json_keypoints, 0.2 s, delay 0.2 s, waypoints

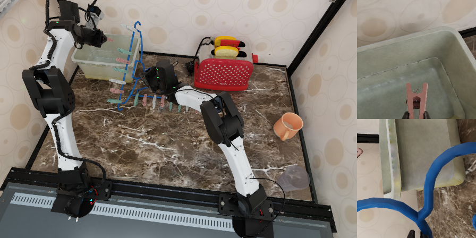R 481 168 129, 53 79 -32, -12 -31 -94, 6. L 590 348 217, 71 -27 -65, -32 -95 4, 12. Camera -148 -47 837, 51 3 -86, 11 -99 3
{"right": {"points": [417.9, 74.2, 167.7, 482.8, 172.5, 141.2, 479.6, 164.4, 116.4]}, "left": {"points": [504.8, 380.5, 295.7, 584.3, 332.6, 218.0, 594.8, 363.0, 216.5]}}

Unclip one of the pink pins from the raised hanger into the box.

{"right": {"points": [418.4, 74.2, 168.6, 482.4, 171.6, 138.2, 479.9, 165.3, 119.4]}, "left": {"points": [514.9, 384.5, 285.0, 597.4, 344.7, 206.9, 603.8, 363.7, 206.6]}}
